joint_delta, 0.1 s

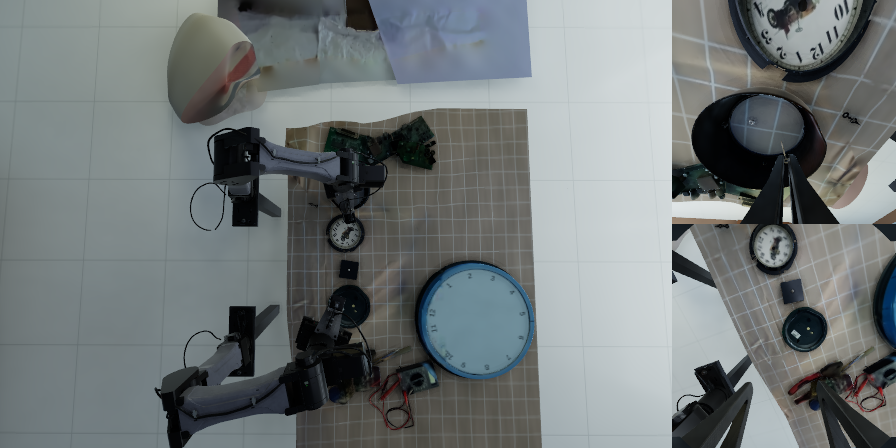R joints 12 86 86 -83 -11 -58, 266 -136 211, 7 23 -97, 94 -33 -1, 70. L joints 1 101 70 -59 1 77, 304 236 62, -3 0 -100, -97 -23 3, 7. Camera 291 49 1027, 0 8 -100, 100 0 0

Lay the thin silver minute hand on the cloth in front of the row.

R500500500500500500499 L422398469435500423493
